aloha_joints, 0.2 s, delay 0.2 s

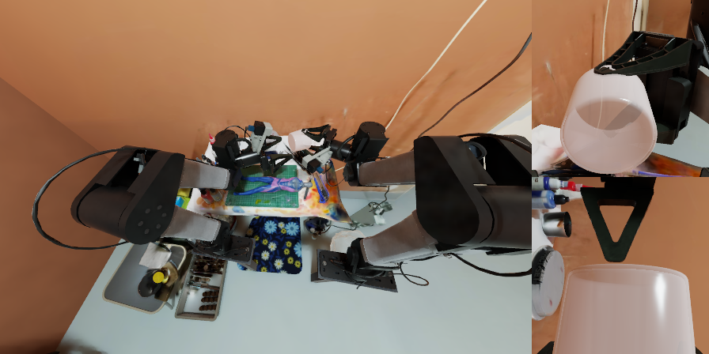R joints 5 90 31 57 -62 -90, 337 -32 200, 40 92 -1, 1 0 100, 66. L joints -7 78 21 56 58 0, 295 34 195, 44 -90 -1, -90 -44 3, 92. Camera -81 -1 548, 57 17 -80, 17 -98 -9
[-0.115, 1.369, 0.364, 0.980, 1.007, -0.007, 1.00, 0.082, 1.563, 0.547, 0.991, -1.075, -1.579, 0.72]

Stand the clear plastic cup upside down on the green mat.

[-0.207, 1.444, 0.444, 0.991, 0.871, -0.006, 1.00, 0.082, 1.563, 0.547, 0.991, -1.075, -1.579, 0.66]
